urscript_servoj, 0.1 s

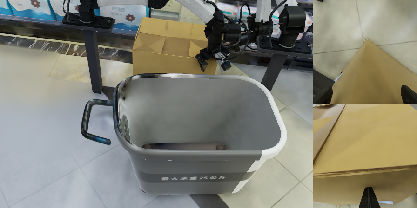R joints 17 166 40 66 -61 -47, 200 -182 235, -4 91 -42, 99 -3 -16, 0. L joints -87 173 140 -51 -1 58, 34 -143 243, 1 -10 -100, -58 81 -9, 94. Camera -1044 0 1203, 64 6 -76, 14 -99 4
servoj([0.3021, 2.8907, 0.6929, 1.1446, -1.0731, -0.8200]) # right
rq_move(255) # right
servoj([-1.5107, 3.0174, 2.4373, -0.8881, -0.0107, 1.0068]) # left
rq_move(0) # left

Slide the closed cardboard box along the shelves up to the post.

servoj([0.3257, 2.8699, 0.7096, 1.2421, -1.1701, -0.8168]) # right
servoj([-1.5061, 3.0379, 2.4278, -0.9591, -0.0262, 0.9934]) # left
